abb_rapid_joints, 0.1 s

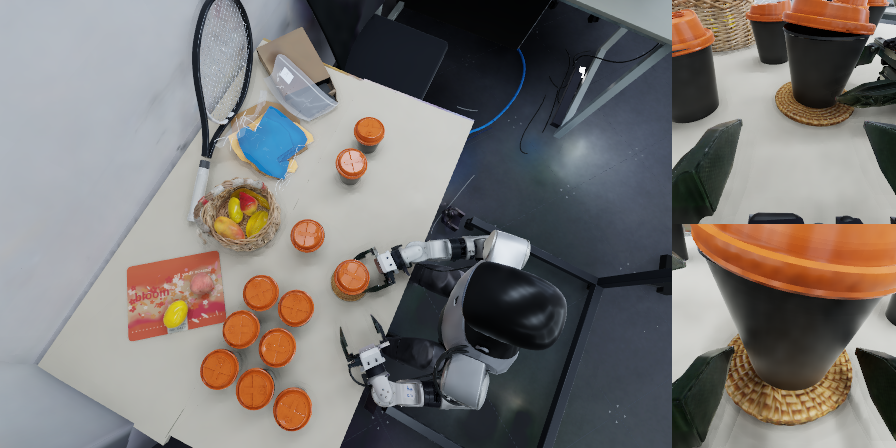R joints -3 -16 25 -17 8 11 18, 258 7 29, 68 70 -22, 72 -70 0, 81. L joints 13 7 25 -26 -7 8 -67, 214 124 56, 70 -69 -17, -70 -71 0, 81. Camera 277 126 955, 11 -24 -96, -91 -41 0
T_ROB_R: MoveAbsJ [-3.3,-16.1,24.7,-17.2,7.5,11.1,17.8], vmax, fine, tool0;
T_ROB_R: g_MoveTo 81.0;
T_ROB_L: MoveAbsJ [12.7,6.7,25.3,-26.3,-7.1,7.6,-66.8], vmax, fine, tool0;
T_ROB_L: g_MoveTo 81.1;

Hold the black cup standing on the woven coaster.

T_ROB_R: MoveAbsJ [0.8,-23.7,20.5,-31.5,13.2,20.2,21.9], vmax, fine, tool0;
T_ROB_R: g_MoveTo 81.6;
T_ROB_L: MoveAbsJ [11.9,6.5,22.9,-26.6,-5.5,8.1,-66.6], vmax, fine, tool0;
T_ROB_L: g_MoveTo 81.6;
